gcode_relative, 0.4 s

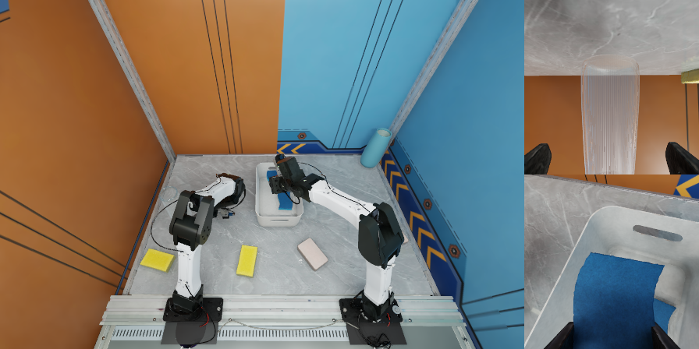R 444 7 157, 63 34 -70, 37 -92 -12, 55. L 353 338 98, 6 86 -51, -100 6 -2, 94. Camera -113 56 881, 64 1 -77, 1 -100 -1

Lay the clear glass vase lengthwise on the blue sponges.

T1 G91 G1 X0.0 Y0.0 Z0.0 A0.0 B0.0 C0.0 S35.8
T2 G91 G1 X0.4 Y-0.6 Z-0.6 A-0.1 B-0.2 C0.2 S94.0
